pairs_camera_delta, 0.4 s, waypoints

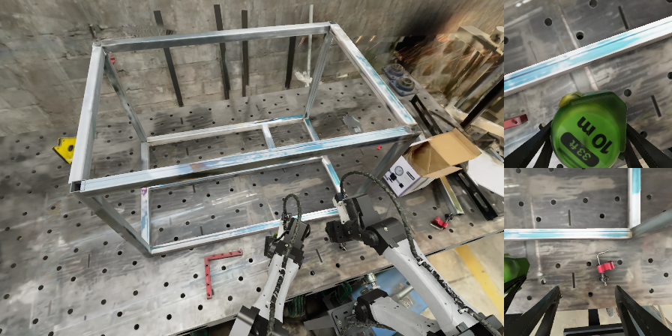R 287 200 851, -12 17 98, 98 -17 15, 73. L 102 271 887, 1 18 98, 99 10 -3, 78. Camera 954, 3 -55 -83

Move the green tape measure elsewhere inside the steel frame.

R: rotation rx=+0.0 ry=+0.0 rz=+0.1 grip=+1 | L: position x=-2 y=+19 z=+27 rotation rx=-0.8 ry=-0.2 rz=+0.1 grip=-7
